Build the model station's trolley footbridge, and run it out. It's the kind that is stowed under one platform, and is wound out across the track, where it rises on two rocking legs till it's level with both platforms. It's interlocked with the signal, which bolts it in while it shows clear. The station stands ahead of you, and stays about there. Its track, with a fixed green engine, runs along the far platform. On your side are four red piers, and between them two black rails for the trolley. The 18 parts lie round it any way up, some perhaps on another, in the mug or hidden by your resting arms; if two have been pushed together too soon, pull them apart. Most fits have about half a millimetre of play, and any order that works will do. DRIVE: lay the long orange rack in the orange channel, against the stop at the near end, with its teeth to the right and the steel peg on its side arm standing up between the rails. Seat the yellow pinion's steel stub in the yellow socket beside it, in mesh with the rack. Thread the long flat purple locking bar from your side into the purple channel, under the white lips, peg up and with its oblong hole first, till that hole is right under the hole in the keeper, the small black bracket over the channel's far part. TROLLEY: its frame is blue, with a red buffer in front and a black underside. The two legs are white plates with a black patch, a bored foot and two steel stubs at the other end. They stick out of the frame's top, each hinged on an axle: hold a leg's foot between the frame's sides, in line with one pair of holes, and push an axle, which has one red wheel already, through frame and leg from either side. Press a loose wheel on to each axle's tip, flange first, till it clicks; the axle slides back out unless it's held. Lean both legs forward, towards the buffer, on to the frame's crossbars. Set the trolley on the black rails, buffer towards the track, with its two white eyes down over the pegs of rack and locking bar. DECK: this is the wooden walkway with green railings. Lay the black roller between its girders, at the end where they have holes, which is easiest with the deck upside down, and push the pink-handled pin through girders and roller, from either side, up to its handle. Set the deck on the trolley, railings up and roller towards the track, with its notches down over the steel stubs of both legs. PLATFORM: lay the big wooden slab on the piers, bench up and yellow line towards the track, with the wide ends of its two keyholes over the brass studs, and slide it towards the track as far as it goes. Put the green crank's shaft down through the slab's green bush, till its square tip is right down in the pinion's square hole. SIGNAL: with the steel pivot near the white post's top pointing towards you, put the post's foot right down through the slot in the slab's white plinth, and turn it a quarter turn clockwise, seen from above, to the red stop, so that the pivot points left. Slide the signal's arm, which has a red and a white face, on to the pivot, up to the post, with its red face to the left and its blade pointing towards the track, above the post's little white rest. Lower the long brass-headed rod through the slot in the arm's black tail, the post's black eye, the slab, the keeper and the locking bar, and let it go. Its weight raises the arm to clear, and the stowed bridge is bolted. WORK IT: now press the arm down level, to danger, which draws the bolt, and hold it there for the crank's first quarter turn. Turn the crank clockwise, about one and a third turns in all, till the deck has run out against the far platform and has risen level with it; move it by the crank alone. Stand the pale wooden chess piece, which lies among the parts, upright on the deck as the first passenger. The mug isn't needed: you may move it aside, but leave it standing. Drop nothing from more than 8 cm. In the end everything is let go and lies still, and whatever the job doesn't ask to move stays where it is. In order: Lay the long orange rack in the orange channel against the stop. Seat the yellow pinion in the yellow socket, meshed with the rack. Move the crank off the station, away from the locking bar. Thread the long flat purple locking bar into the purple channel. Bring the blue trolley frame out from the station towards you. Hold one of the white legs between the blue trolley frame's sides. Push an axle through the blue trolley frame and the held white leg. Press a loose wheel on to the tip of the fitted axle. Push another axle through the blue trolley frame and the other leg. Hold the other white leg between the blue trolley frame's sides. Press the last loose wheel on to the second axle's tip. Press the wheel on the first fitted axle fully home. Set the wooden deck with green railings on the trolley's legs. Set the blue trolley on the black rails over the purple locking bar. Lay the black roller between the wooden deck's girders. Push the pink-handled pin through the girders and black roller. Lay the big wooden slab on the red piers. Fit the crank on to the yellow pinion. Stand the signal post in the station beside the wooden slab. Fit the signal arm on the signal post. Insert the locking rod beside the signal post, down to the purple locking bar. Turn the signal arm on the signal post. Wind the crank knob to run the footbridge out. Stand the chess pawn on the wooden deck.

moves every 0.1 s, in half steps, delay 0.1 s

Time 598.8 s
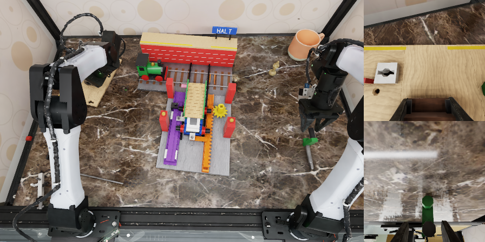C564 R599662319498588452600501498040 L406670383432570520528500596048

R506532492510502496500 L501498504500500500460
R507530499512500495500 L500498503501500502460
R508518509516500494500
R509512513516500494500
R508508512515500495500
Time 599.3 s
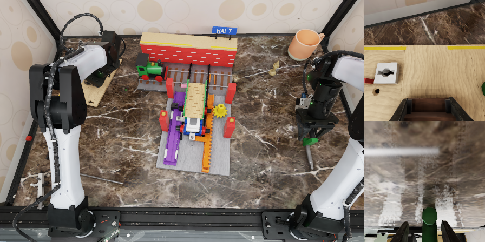C564 R598669315497587451600502497040 L406670383432570520528500596048

R508506509515500495500
R508506509513500497500
R506502510512500495500
R506502510512500495500
R505504509512498495500
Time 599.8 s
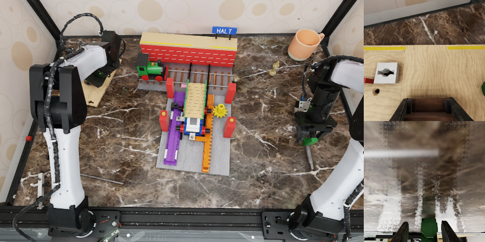C564 R599672314497588452600502497040 L406670383432570520528500596048

R505502506510498496500
R506496510512500495500
R507492515512500495500
R507492515512500495500
R507492515512500495500
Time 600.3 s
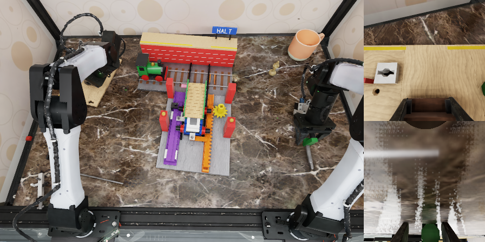C564 R598673313497588452600502497040 L406670383432570520528500596048

R507492515512500495500
R507492515512500495500
R507492515512500495500
R507492515512500495500
R506492513509500495500
R505494506
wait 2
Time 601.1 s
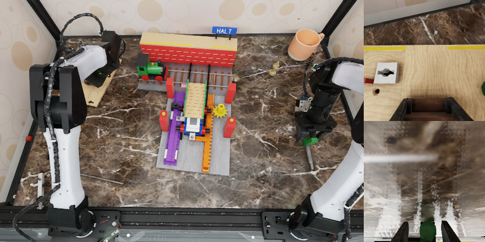C564 R599673315498590457600500497040 L405670383432570520528500596048

hold
R504498499499500498460 L501490502
R504498499500500500460 L500480500
R503498500500500500481 L500458500
R502498499500500500482 L499434498
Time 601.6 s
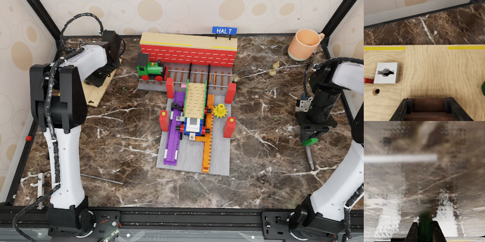C564 R599673315498590457600500497018 L405669383431570519528501596048

R500498500500498500482 L502410490
L503394479
L503394476
L504376470508500501490
L507366465511500498490
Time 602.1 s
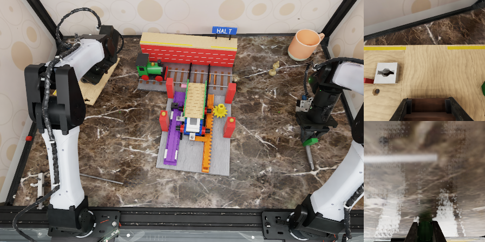C564 R599673315498590457600500497018 L405661380431571516528505596048

L510362457511500498490
L510390462510500499490
L520402456507502499490
L529412451504504499490
L529422451503506500490
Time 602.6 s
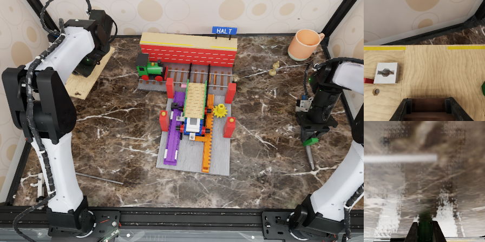C564 R600672315499590457600500497018 L407645374432571519529503596048

R502492499 L551426464506514498490
R502484499 L570438477507522496490
R499480498 L572450485507524496490
R499468498 L582462490506530495490
R499456498 L585468495505532493490
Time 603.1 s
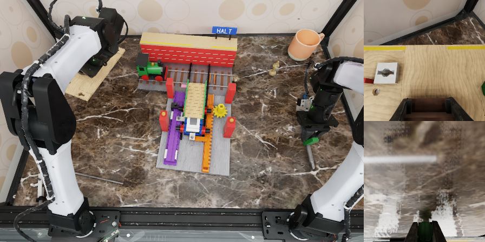C564 R600671315499591458600500497018 L419639370434571526541505591048

R500450500 L585466498506532492490
R495452504503500497490 L594464498508534491490
R490458506509498495490 L598464494509536489490
R488464508512498495490 L594464492509536489490
R482472516518498493490 L594464490509536489490
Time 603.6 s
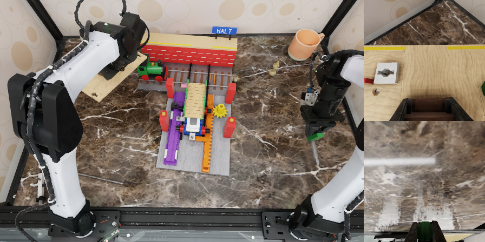C564 R600663317502593464600498499018 L436640370441572537560508580048

R476482521522498492490 L596464488509536489490
R476490524526498491490 L592464487508536488490
R475490532532498491490 L595464484508536488490
R479490540536500490490 L595464481509538486490
R480488544536500490490 L592464481509536486490
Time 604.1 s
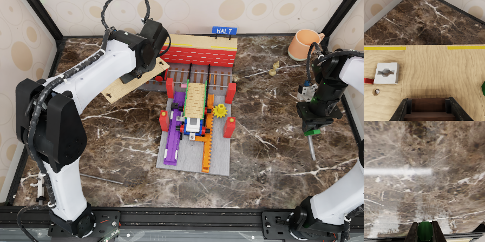C564 R595659320507597479600493503018 L453640367451573548576509564048

R477486547537500491490 L594462477509538486490
R475486548539502493490 L597460474509538486490
R477484547539502493490 L591462474509536486490
R475480548540502494490 L593460470509538486490
R475478551541502496490 L593460467509538486490
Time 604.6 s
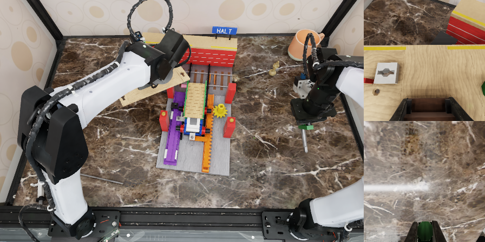C564 R590655325512599500599488505018 L469640362464574557589509545048

R474476549540502497490 L587460466508536485490
R474474549543502500490 L589458462510538484490
R469470550545502500490 L589460460510538484490
R471468549544502502490 L585460458510536484490
R468462552545502503490 L590458457510538484490
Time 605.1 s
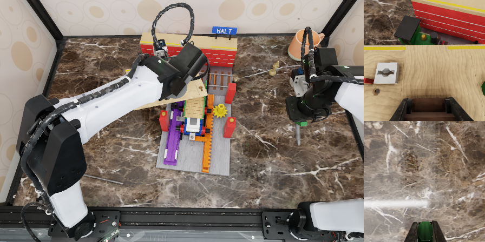C564 R584650328513597521599486506018 L484640354477574563597510524048

R468460552547502502490 L588458452510540484490
R468460549545502503490 L584456454508538482490
R464454550548500506490 L585456448510538481490
R461446553552500508490 L586458447510538481490
R465450549548502509490 L571460454510532481490
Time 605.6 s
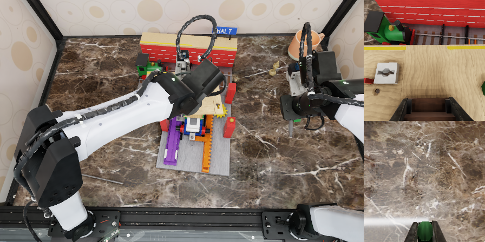C564 R578644331511590542599485507018 L498640344491574566599510501048

R461440547552502511490 L559470467507526481490
R456432546556500515490 L544478478509520479490
R449424542561498519490 L532482488507514481490
R450418540560498520490 L531480489506510479490
R462426541553502518490 L529472494506510479490
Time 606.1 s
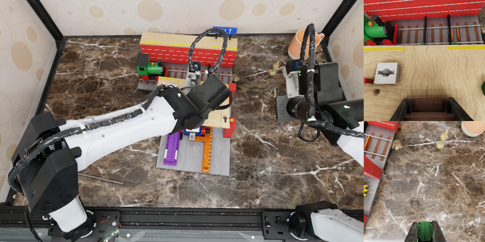C564 R570636332503577563599489508018 L502643340497574567599511492048

R467432539547502518490 L529472494506510479490
R472440535541502517490 L529470494506510479490
R474442531538502517490 L530470492506510482490
R474440531536502517490 L530470492506510482490
R477444531533502517490 L529470494506510482490
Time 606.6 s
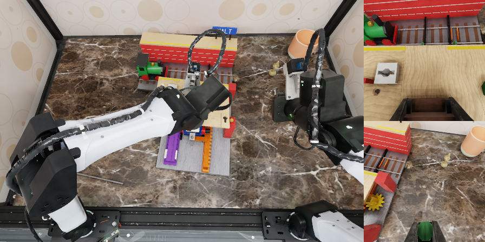C564 R565630333498566575599493509018 L502643340498574568599510492048

R481452530527502513490 L529470494506510482490
R484454527527502513490 L529470494506510482490
R483454526527502513490 L529470494506510482490
R481452524529502515490 L529470494506510482490
R481450524527502513490 L530470495504508483490
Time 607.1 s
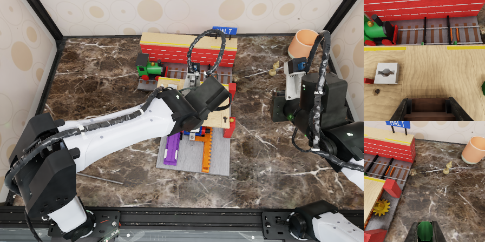C564 R563627333496561579599495509018 L502643340499573568599509492048

R484454524525502513490 L530470495504508483490
R488460526520502511490 L529472496504506483490
R490464525520504511490 L529474496504506483490
R490466525518504511490 L530474498504506483490
R490466525518502511490 L530476498503504485490
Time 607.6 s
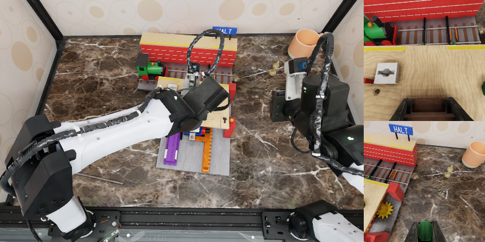C564 R563626333495559581599496509018 L502643339500573568599509491048

R490464525518502511490 L530476498503504485490
R490464525518502511490 L530476498503504485490
R491464526518502511490 L530476498503504485490
R490464525518502511490 L530476498503504485490
R490464525518502511490 L530476498503504485490
R490464525518502511490 L528476499503504485490
R491464526518502511490 L528476499503504485490
R491464526518502511490 L528476499503504485490
R491468523516502510490 L528476499503504485490
R490470522515502508490 L527476500503504485490
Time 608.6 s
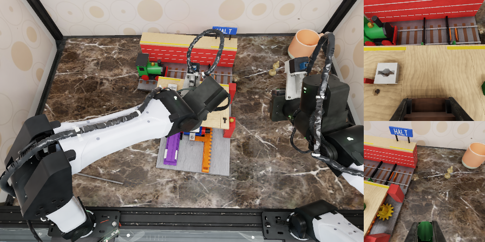C564 R562625334495557582600497509018 L502643339500573568599509491048

R491472521515502508490 L528476499503504485490
R491472521514502507490 L527476500504504486490
R491472521514502507490 L527478500504504486490
R493472519514502507490 L527478500504504486490
R493472519514502507490 L527478500504504486490
R493472519514502507490 L527478500504504486490
R493472519514502507490 L527478500504504486490
R493472519514502507490 L527478500504504486490
R493472519514502507490 L525480502504504486490
R493474519514500507490 L525482502504504486490
R495480515510500505490 L525484502502504487490
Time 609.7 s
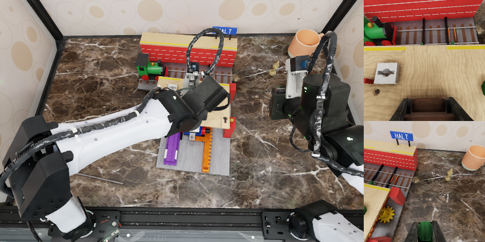C564 R562623335494554584600498508018 L505640339505573568599504488048

R496486511507500505490 L508496503
R497492508 L465518515499488511490
R498494507 L442534519497482521490
R498496507 L433538521497482524490
R498496507 L433538521497480524490
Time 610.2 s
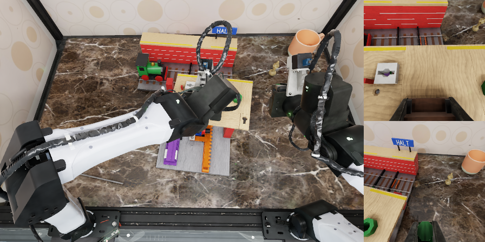C564 R562622336494552585600499508018 L515635336520570569598492480048

R497496505 L432538522497480524490
R497496505 L433538521497482524490
R498496504 L432538522497482524490
R498496504 L433538521497482524490
R498496504 L433538521497482524490
R498496504 L433538521497482524490
R498496504 L433538521497482524490
R498496504 L433538521498482525490
R498498504 L433538521498482525490
R497498503 L435538519497482524490
R497498503 L436538518497482524490
L438538517497482524490
L438538517497484524490
